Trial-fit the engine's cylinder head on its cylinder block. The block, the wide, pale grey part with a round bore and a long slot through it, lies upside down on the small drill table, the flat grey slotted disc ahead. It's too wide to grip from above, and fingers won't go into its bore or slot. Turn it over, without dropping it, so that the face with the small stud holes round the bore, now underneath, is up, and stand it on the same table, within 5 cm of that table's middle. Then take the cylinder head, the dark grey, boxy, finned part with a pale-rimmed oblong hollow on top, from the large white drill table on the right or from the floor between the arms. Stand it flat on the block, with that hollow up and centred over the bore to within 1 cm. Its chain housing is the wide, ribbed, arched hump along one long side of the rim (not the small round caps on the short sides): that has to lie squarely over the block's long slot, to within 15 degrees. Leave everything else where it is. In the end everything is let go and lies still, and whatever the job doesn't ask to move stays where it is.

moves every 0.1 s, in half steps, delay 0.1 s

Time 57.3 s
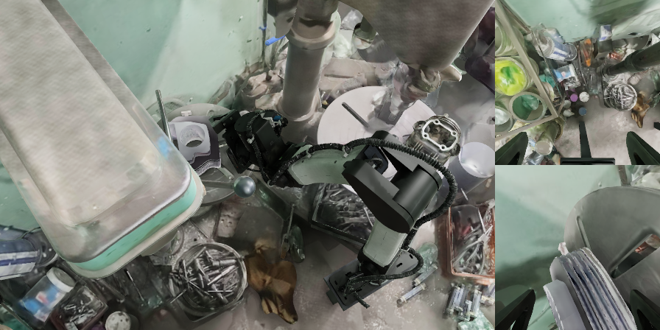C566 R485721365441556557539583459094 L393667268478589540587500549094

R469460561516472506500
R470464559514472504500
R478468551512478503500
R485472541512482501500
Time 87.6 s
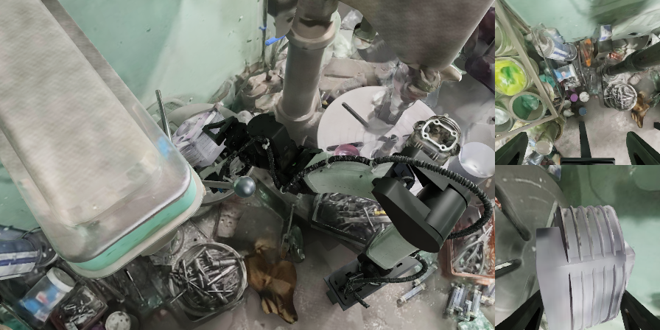C566 R483710355421542545467409526074 L393667268478589540587500549094

R474420478563494585490
R483474482551494565490
R493520486538494544490
R496520488533494537490
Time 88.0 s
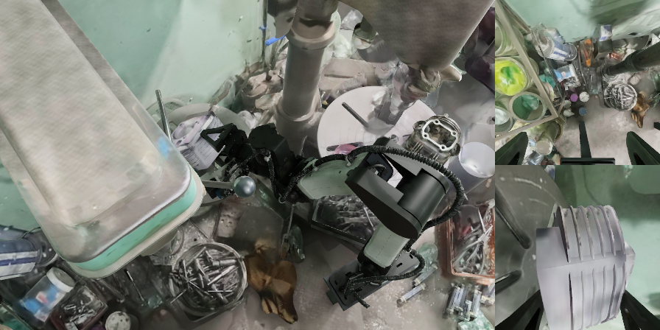C566 R481715355418534546473406520074 L393667268478589540587500549094

R500500500500500500490
R500500500500500500490
R508488496488502489490
R509490494488504489490
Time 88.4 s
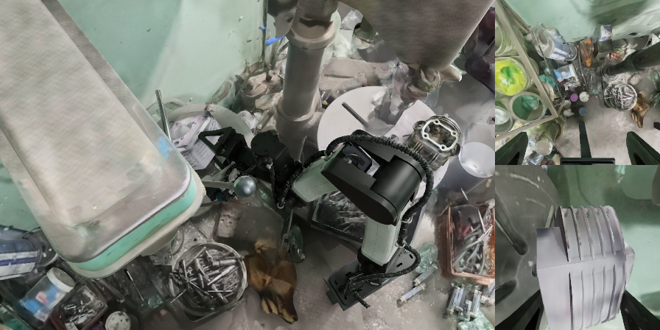C566 R479717356415526546477403513074 L393667268478589540587500549094

R512492493490504493490
R513494492493504496490
R511494491493504496490
R513494492495504497490
